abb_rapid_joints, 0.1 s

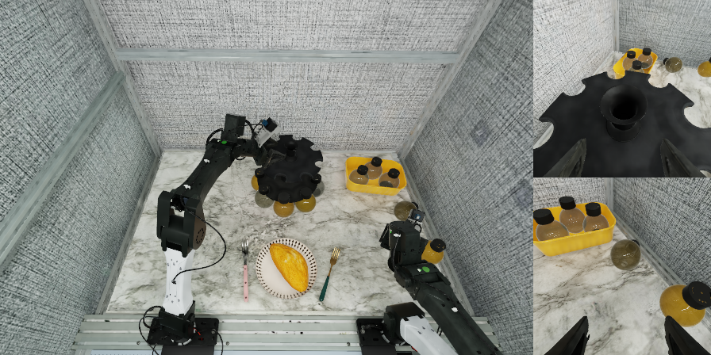R joints 9 41 23 -19 36 20, 252 -367 155, 72 -49 -49, -52 -85 8, 67. L joints -16 122 114 -27 48 27, 503 26 266, 31 -87 -39, -94 -35 1, 67. Camera -126 66 888, 63 0 -77, 0 -100 0
T_ROB_R: MoveAbsJ [8.5,41.0,23.0,-19.2,36.3,19.5], vmax, fine, tool0;
T_ROB_R: g_MoveTo 67.3;
T_ROB_L: MoveAbsJ [-15.9,121.8,113.9,-27.3,47.9,26.9], vmax, fine, tool0;
T_ROB_L: g_MoveTo 66.8;

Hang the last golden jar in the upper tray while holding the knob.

T_ROB_R: MoveAbsJ [-1.2,34.9,19.9,-16.0,37.2,20.9], vmax, fine, tool0;
T_ROB_R: g_MoveTo 67.8;
T_ROB_L: g_MoveTo 67.6;
